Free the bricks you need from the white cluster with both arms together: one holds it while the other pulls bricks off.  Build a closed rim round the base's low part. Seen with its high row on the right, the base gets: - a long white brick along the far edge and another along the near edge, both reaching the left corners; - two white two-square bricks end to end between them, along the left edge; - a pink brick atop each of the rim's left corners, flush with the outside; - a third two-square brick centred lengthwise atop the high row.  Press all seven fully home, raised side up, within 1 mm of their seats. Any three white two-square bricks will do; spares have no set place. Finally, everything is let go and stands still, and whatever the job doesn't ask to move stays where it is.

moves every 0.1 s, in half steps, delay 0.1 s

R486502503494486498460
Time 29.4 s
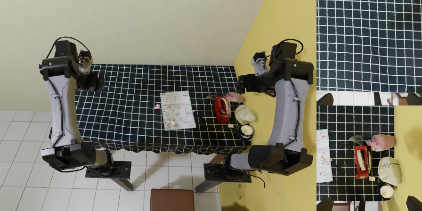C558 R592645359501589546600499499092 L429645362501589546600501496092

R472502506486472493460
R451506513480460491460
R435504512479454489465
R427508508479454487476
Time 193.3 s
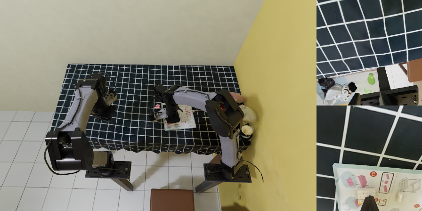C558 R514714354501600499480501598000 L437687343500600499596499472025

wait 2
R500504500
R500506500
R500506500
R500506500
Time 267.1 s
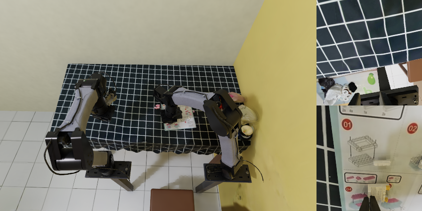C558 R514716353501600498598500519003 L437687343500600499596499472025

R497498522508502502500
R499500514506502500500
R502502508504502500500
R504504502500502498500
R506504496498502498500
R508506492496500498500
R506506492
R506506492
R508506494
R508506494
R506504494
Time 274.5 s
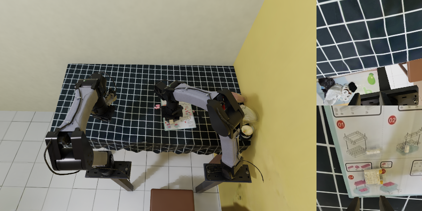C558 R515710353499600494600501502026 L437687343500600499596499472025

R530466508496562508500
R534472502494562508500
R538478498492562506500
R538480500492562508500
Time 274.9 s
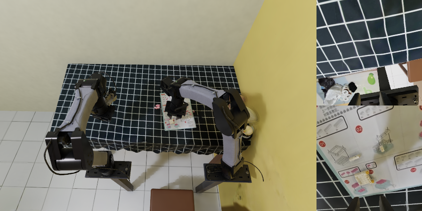C558 R519708356495600492597503474026 L437687343500600499596499472025

R536480504492562508500
R534480506494562508500
R531482510493562510500
R532484508495562510500
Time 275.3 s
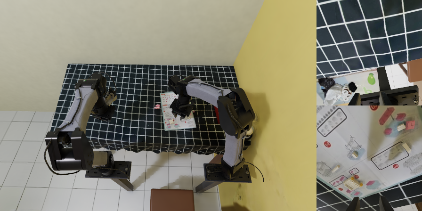C558 R525708356491599489585502448026 L437687343500600499596500472025

R531484512495562510500
R529484514497562510500
R527486518497562510500
R527488518497562510500
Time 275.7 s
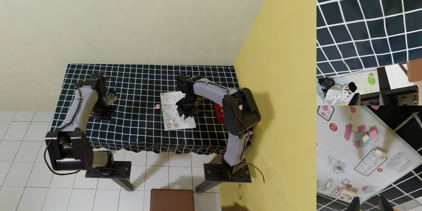C558 R531708357487598487568500426026 L437687343500600499596500472025

R527490518497562510500
R525490515499558510500
R517488513502546508500
R511490515504536508500
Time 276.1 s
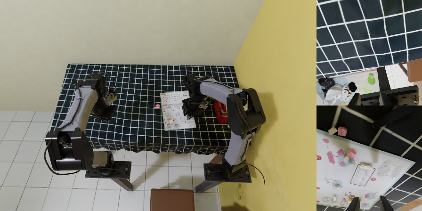C558 R537709358482598488545497411026 L437687343500600499596500472025

R507492514504530508500
R509496513504526506500
R511496513504524506500
R511496513504524506500
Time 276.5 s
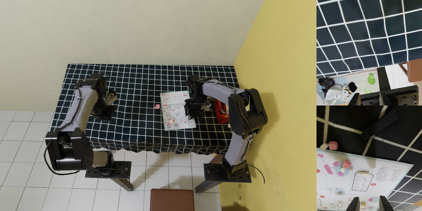C558 R538711358480597489534496406026 L437687343500600499596500472025

R511496513504522506500
R507492512506518506500
R501488510506512506500
R499486510506510504500
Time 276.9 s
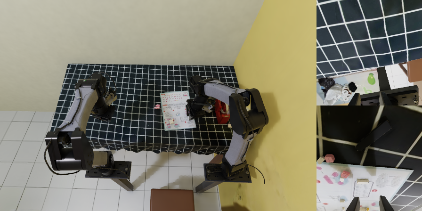C558 R540712359478597489528496404026 L437687343500600499596500472025

R500484508506508504500
R500484508506508504500
R500484508506508504500
R500484508506508504500
R500484508506508504500
R500484508506508504500
R500484508506506504500
R502484508506506504500
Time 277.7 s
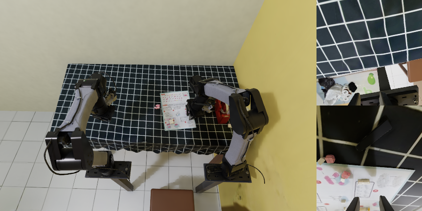C558 R540712359478597490527496404026 L437687343500600499596500472025

R502484506506506504500
R500484506506506504500
R500484506506506504500
R502484506506506504500
R502484506506506504500
R500484506506506504500
R502484506506506504500
R502484506506506504500
R500484506506506504500
R502484506506506504500
R502484508506506504500
R500484506506506504500
R502484506506506504500
R502484506506506504500
R502492508506506504500
R502498508506504504500
R502502508506504504500
R503504510506502504500
R503506510504502504500
R503508510
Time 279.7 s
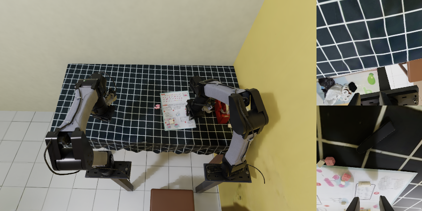C558 R540713360477597491527497404026 L437687343500600499596500472025

R504510508
R504514504
R504514502
R504516502
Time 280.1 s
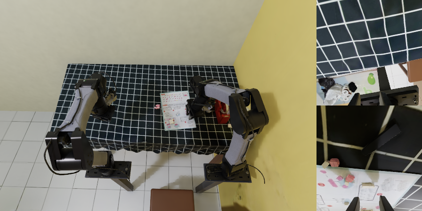C558 R540714360477597492526499404026 L437687343500600499596500472025

R504512504
R504512502
R504510502
R504510502
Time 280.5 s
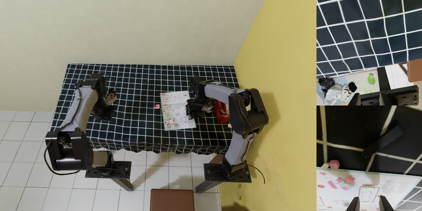C558 R540714361477597493526499404026 L437687343500600499596500472025

R504510500
R504510500
R504510500
R504510500
R504510500
R504508502
R502504502
hold
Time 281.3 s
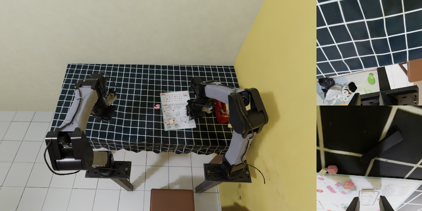C558 R540715361476597492526499403026 L437687343500600499596500472025

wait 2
R500502500
R500504500
R500506500
R500506500
R500508500
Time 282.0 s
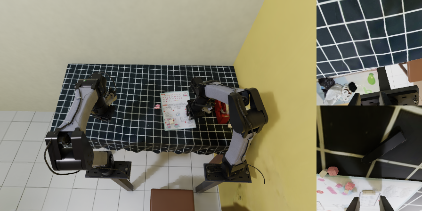C558 R540716361476597492526499403026 L437687343500600499596500472025

R500508500
R500506500
R500506500
R500504500
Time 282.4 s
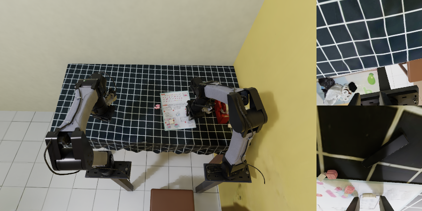C558 R540717361476597492526499403026 L437687343500600499596500472025

hold
hold
hold
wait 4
R500500500500502500485
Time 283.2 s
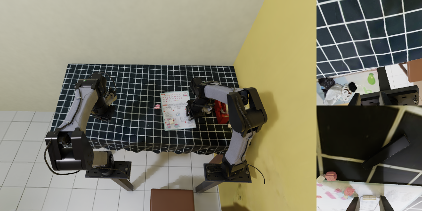C558 R540717361476597492526499403026 L437687343500600499596500472025

R500498500500500500485
R500498500500500500493
hold
hold
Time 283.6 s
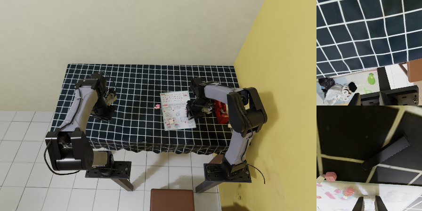C558 R540717361476597492526499403015 L437687343500600499596500472025

hold
R500462500
R500428500
R500428502510490493500
R500434506523480489500
R502450502531470482500
R502464500535464478500
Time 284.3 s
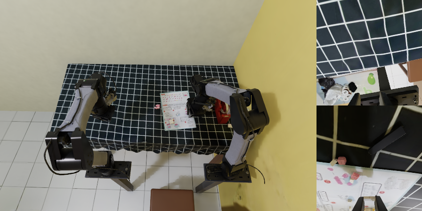C558 R540712362477597495529502404015 L437687343500600499596500472025

R502474500536462474500
R504480508540462474500
R503478520544464474500
R502476526547462477500
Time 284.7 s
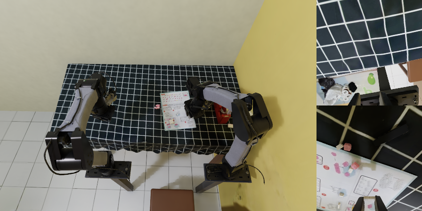C558 R539711359487599503547509412015 L437687343500600499596500472025

R500472530549462477500
R498470532551462477500
R496470534551462477500
R496470536551464477500
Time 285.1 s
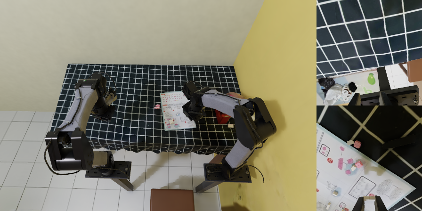C558 R540711359495599516564515425015 L437687343500600499596500472025

R496468540551464479500
R494466540553464479500
R492464542553462479500
R488462541555462479500
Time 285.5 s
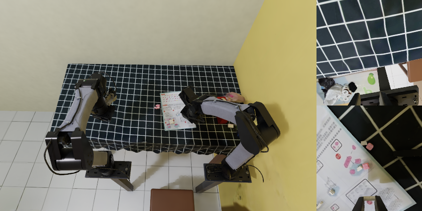C558 R540713359500595530579519442015 L437687343500600499596500472025

R487460543555464481500
R485456543555464481500
R483454545557464483500
R481452545557464483500
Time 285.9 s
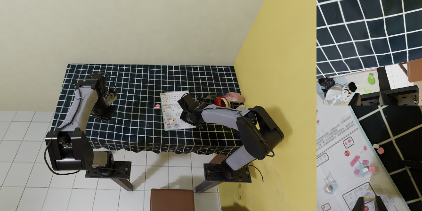C558 R539714360501589545591518462015 L437687343500600499596500472025

R481452545557464483500
R477450547559464485500
R477448547559464485500
R473444547559464487500
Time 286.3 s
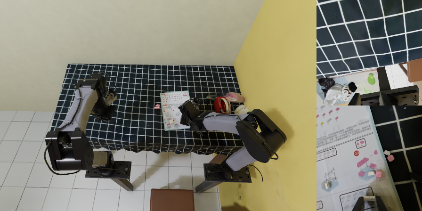C558 R539716361499582558598512485015 L437687343500600499596500472025

R471440546561464489500
R469438546561464489500
R469444544556470493500
R470448542550476497500
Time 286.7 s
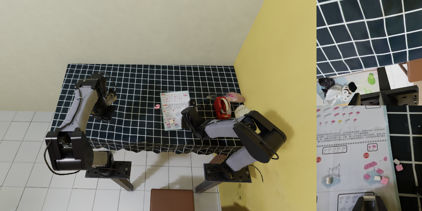C558 R538717362492572569600505506015 L437687343500600499596500472025

R472456540544480497500
R476460535540486498500
R478458531532492502500
R483458525526496505500
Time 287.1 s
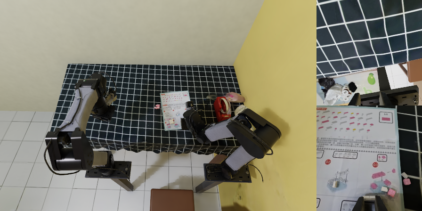C558 R537717364487563576598499518015 L437687343500600499596500472025

R485460521522500505500
R487462519520500507500
R489464517518502507500
R489466515516502507500
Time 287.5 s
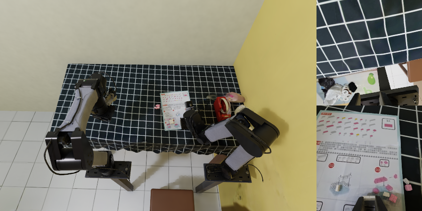C558 R536716365485561578598498520015 L437687343500600499596500472025

R489468515516502507500
R489466515516502507500
R489466515516502507500
R489468515516502507500
R489468515516502507500
R489468515516502507500
R489468515516504507500
R489468515516504507500
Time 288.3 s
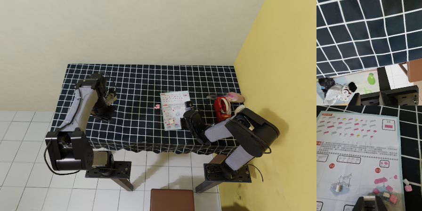C558 R536715365485560579598498521015 L437687343500600499596500472025

R491470514514504507500
R493474514512504505500
R493474512512504505500
R493474512512504505500
R493474512512504505500
R493474512512504505500
R493474512512504505500
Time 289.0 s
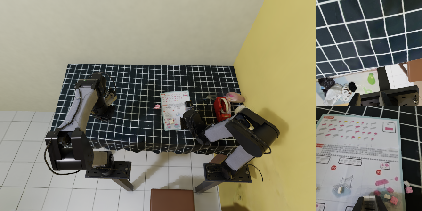C558 R535715366485559579598498520015 L437687343500600499596500472025

R495476512510502507500
R495480510508502506500
R498484508506502504500
R500488506
